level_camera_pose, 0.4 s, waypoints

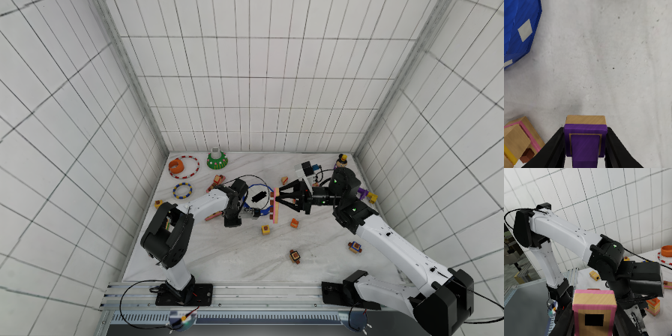R 86 532 343, -100 4 5, 6 30 95, 31. L -70 832 399, 9 99 7, 7 7 -100, 30. Camera 893, 0 76 65, 100 0 0
R521633336400504505506530595031 L483708350509599507507507400030

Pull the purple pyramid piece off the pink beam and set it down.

R522633336400504505506530595000 L481715347501600501498501400000
